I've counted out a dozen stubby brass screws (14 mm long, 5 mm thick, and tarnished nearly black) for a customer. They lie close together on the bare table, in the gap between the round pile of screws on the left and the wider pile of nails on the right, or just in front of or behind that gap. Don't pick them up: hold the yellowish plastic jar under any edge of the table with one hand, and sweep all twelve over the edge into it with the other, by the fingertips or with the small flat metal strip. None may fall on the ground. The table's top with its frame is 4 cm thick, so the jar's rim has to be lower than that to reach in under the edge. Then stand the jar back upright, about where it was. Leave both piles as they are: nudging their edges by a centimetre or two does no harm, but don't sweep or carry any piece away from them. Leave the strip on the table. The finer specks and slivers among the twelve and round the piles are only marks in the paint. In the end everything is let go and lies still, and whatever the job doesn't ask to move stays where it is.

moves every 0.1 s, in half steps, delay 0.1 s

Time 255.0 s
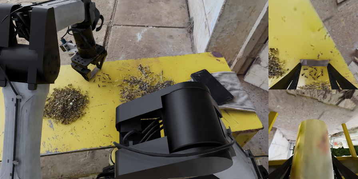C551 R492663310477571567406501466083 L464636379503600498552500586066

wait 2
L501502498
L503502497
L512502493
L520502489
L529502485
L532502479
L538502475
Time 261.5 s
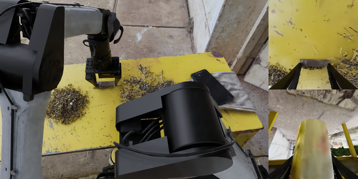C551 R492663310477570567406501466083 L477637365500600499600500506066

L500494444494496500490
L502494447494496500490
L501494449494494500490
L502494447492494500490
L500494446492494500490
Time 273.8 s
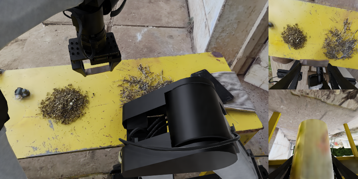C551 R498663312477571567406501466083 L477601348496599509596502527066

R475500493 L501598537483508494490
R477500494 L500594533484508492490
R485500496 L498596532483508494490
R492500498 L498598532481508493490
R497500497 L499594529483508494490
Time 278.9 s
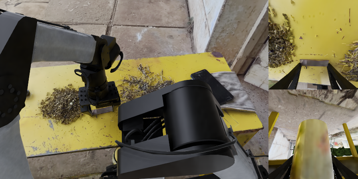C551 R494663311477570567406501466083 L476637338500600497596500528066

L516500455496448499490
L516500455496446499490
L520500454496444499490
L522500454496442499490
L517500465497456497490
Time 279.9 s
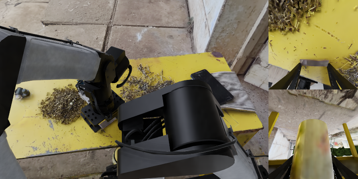C551 R494663311477570567406501466083 L482637328502600499572499569066

L515500475494478498490
L518500472496478499490
L518500472496480499490
L512500476496484499490
L508500484496488499490
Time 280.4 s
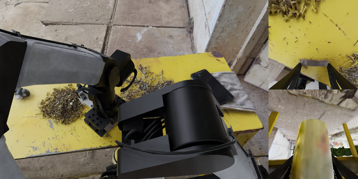C551 R494663311477570567406501466083 L484637325502600499565499576066

L505500487496492499490
L505500487496494499490
L505500487497496497490
L505500487
L504500486
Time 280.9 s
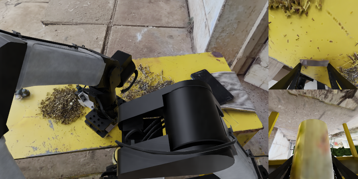C551 R494663311477570567406501466083 L484637325502600499563499578066

L504500486
L504500486
L504500486
L504500486
L508500484
L511502480494496498490
L519502476494498498490
L524502473
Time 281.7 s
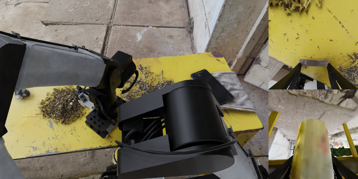C551 R494663311477570567406501466083 L485637324502600500563499578066

L524502471
L524502473
L524502473496496499490
L524502473496496499490
L525500474497496497490
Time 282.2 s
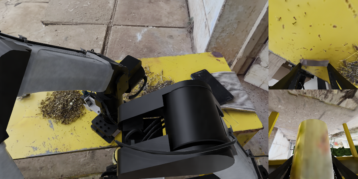C551 R494663311477570567406501466083 L489637321502600499564500577066

L525500476497496497490
L525500476497494497490
L525500476
L525500476
L524500477
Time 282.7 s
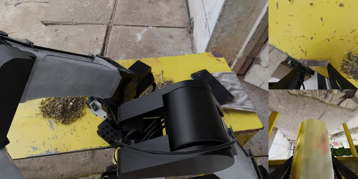C551 R494663311477570567406501466083 L494637317503600498563500577066

L519496484
L511490490
L498458501500512500490
L487424511502528501490
L475400531506540502490
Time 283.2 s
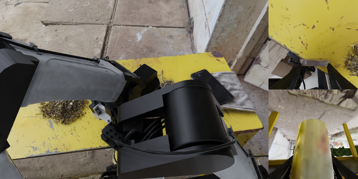C551 R494663311477570567406501466083 L495635314503600495566502575066

L467384547508548500490
L452390556507552504490
L443400553504556509490
L439406552503560511490
L439408552503560511490
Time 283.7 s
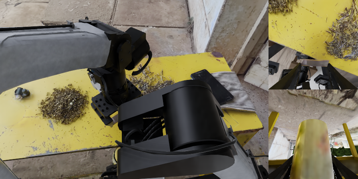C551 R494663311477570567406501466083 L490616327506600499583495555066

L437412552503562513490
L437416552501562513490
L451442531499546512490
L466466510497532512490
L479486493495520511490
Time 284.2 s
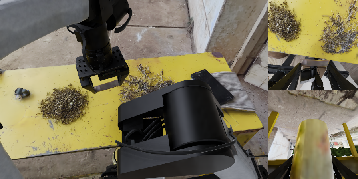C551 R494663311477570567406501466083 L482603337504600501595496530066

L485490496497512510490
L489488503502506507490
L490486506505504505490
L492486506505502505490
L495490505
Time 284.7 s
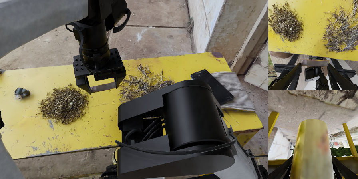C551 R494663311477570567406501466083 L481603336501600499597499525066

L498494501
hold
hold
hold
hold
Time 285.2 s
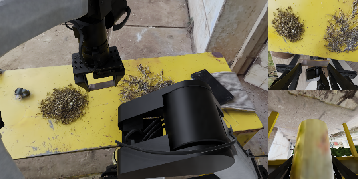C551 R494663311477570567406501466083 L480602336499600500597501525066

R504500470 L479508515501504498490
R505498441 L459516531501510498490
R506470436 L446522542501514498490
R507440450 L444528547501516498490
R510428476502510501490 L461530539501518498490
R508414492502510501490 L468528537502518499490
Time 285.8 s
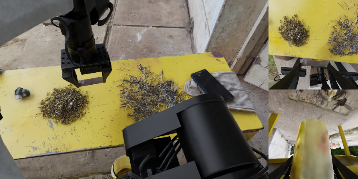C551 R494658300474571565407499464083 L471604342499600499598501521066

R511414499503508497490 L470524538502518499490
R514406504503504495490 L465524538502516499490
R510424503503502495490 L473522532502512499490
R510422503503502495490 L472518536504512499490
R512420503504502493490 L471516538505514497490
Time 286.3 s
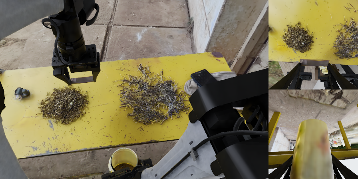C551 R494643300475571566406498466083 L465607346499600499599501513066

R508404502503500495490 L464518544505514497490
R504418501 L470516538504512499490
R508418502503504495490 L471516538505512497490
R512418503504510493490 L471516540505514497490
R510402503503514495490 L466518545505512497490
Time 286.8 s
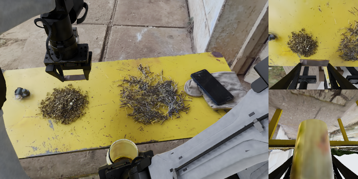C551 R494629300477571566405500468083 L458610351499600499600501507066

R508414502503512497490 L471518538505510497490
R517414506503518497490 L471518538505512497490
R526414511504526493490 L469518539505514497490
R526400513503532495490 L463520546505514497490
R524422512503526497490 L471516538505510497490
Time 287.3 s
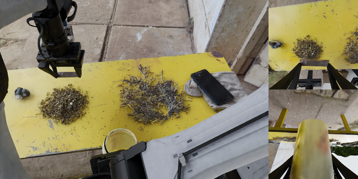C551 R492613299484572568402498479083 L451613356499600499600501501066

R545442532504530493490 L470518538505512497490
R567456553505534489490 L467518541505514497490
R565452558504536493490 L463520546505514497490
R562456562502534499490 L459522545505512497490
R564462564502532501490 L462522542505514497490
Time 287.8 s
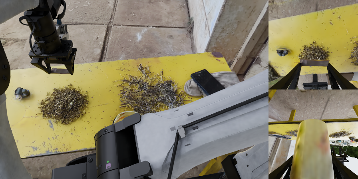C551 R500606307500571570400502499083 L443615362499600500600501496066

R568470572502532501490 L462522542505514497490
R558480554502524499490 L472518536505512497490
R561486553501520496490 L470518536505512497490
R562488557502520494490 L468520537503512497490
R567486567501524496490 L462522542505512497490
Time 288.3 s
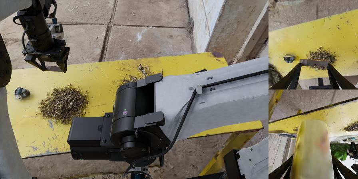C551 R511604319513571569402500519083 L437618367499600501599501489066

R550486552501518498490 L469520533503510497490
R547486551502516499490 L468522527501510498490
R549488556502518499490 L469520531501512498490
R559488567502522499490 L464522536501512498490
R548486552502516499490 L469522525501510498490
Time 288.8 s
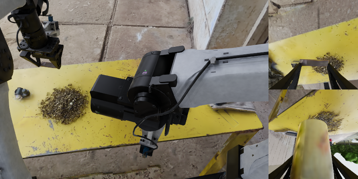C551 R522603332526571565407501537083 L430620374499600503599502483066

R545486551502514499490 L473528516499510496490
R547488556502516499490 L480532513499508496490
R557488567502522499490 L478536519501508496490
R544488553501516498490 L485532519501506496490
R540488552501514498490 L490532516503504497490
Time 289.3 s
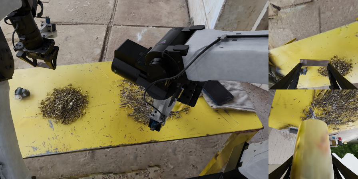C551 R533603343537571560415501552083 L425625375499600501598501479066

R541488558500516500490 L494532517505504497490
R548486570502522501490 L495536517
R532484560503518503490 L495536511
R528482561503516503490 L497544505
R533482564503518503490 L497548503
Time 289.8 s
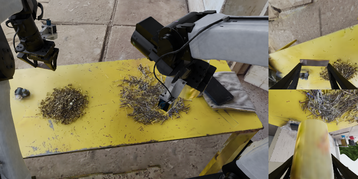C551 R542603353547570553423503564083 L425627377499600503597502477066

R547482574503522503490 L497550503
R536484559503518505490 L497544505
R534484559503516505490 L497540505
R535484563501518504490 L498536506
R545486574501522504490 L499536504
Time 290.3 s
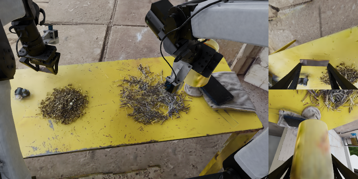C551 R551603365555570545434503575083 L425631377499600503597502477066

R536486559503518503490 L499534504
R537486555503518503490 L498534501
R541484558501520502490 L498534501
R548484570501524502490 L500534500
R544486555501520502490 L500532500
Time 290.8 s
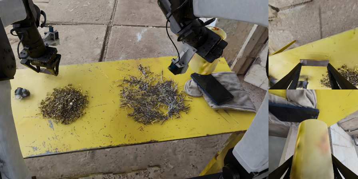C551 R560602378561570537447502585083 L425633377499600503597502477066

R543490548499522502490 L498528499
R545492549499524502490 L498526501
R554492564501530502490 L498524501
R547494543501524502490 L500522500
R535516526500518500490 L502514501
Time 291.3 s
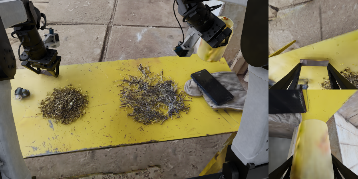C551 R570603391566570527461501592083 L424636377499600502597502477066

R522532512498510499490 L504504501
R517534513500508500490 L504500501
R512536511 L504500499
R510530509504504501490 L504500499
R507530504
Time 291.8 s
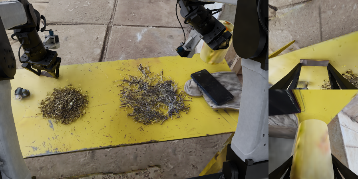C551 R572610392567571524464502593083 L424637377500600502597501477066

R505530503
R505526503
R505522503
R506514502
R506514502
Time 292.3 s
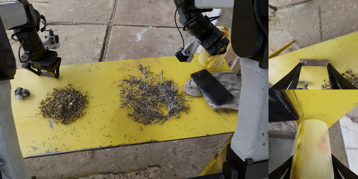C551 R572615393567571523464502593083 L424637377500600502597501477066

R506516500
R506518500
R506516500
R506508500
R506504500
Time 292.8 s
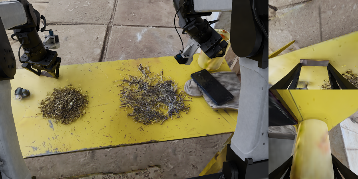C551 R572617393567571524464502593083 L424637377500600502597500477066

R506502500
R507502498
R507502498
R507502498
R504502499
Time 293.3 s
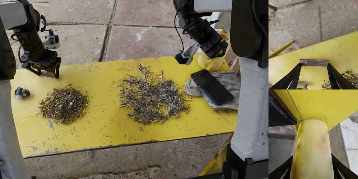C551 R572618393567571524465502594083 L424637377500600502597500477066

hold
hold
hold
hold
hold
R500498500500500500514 L501500498498498499518
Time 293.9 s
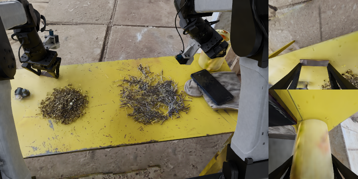C551 R573618393567571523465502594083 L424637377500600502597500477066

R500498500500500500513 L501500498498498499518
R499498502502500501510 L500500500500500500513
hold
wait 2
R487484495 L498490499
R473470491 L498480499
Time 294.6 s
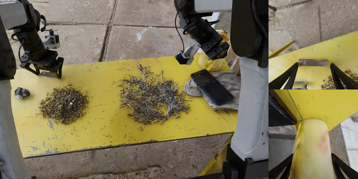C551 R573618393567571523466502594094 L425637377501600502597500477082

R449438482 L498452501
R429404477 L498426501
R414380473 L497396503
R419370462 L497378503
R452402463 L499388496
